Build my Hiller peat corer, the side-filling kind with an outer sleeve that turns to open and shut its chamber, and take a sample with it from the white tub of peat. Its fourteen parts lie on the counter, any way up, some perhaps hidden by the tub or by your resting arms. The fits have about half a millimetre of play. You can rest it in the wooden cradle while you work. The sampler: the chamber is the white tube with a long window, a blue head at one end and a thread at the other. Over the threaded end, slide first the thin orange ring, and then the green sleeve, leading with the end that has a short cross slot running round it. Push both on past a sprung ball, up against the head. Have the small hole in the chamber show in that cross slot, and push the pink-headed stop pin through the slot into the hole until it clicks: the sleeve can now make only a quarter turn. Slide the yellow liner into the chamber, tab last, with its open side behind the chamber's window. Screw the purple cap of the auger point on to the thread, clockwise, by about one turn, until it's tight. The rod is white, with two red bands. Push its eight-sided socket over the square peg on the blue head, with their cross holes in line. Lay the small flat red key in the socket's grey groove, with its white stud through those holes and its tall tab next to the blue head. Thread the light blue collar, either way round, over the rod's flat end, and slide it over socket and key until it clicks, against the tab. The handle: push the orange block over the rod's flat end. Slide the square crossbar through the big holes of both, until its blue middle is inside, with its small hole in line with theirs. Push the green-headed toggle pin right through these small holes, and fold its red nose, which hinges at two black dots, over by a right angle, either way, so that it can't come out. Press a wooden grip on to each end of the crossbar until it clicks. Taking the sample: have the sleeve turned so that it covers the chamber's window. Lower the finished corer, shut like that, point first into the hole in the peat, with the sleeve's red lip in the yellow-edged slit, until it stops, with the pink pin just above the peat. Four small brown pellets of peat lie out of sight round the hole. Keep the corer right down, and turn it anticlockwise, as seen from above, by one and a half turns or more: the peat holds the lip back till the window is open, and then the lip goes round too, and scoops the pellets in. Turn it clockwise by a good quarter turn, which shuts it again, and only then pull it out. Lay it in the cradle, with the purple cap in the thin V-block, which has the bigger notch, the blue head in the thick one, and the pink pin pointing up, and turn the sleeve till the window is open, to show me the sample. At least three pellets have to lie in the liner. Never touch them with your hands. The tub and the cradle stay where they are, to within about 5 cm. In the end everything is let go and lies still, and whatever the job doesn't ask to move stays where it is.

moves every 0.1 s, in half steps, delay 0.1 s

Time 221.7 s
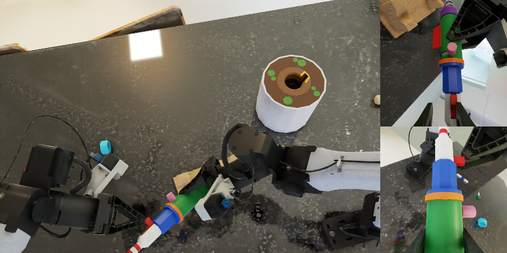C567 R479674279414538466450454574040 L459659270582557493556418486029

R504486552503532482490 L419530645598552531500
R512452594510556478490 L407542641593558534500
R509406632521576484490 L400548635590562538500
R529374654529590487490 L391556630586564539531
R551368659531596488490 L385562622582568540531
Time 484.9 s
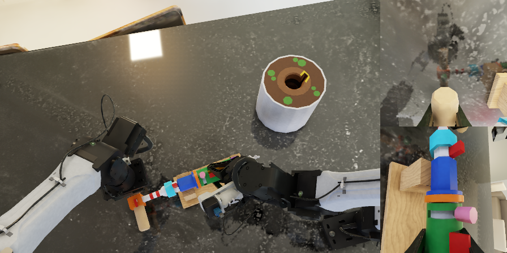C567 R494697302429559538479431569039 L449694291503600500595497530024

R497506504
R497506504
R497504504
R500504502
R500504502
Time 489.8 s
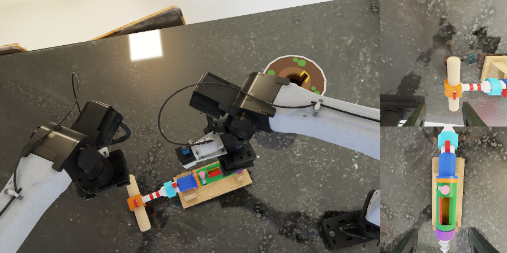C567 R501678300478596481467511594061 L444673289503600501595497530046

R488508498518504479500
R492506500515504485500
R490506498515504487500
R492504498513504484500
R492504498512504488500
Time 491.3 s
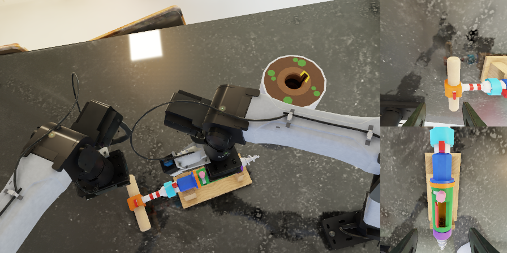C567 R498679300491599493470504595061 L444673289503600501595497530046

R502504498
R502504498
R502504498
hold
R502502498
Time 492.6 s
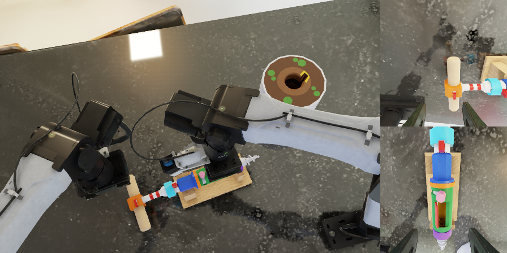C567 R498679300492599493470504595061 L444673289503600501595497530046

done
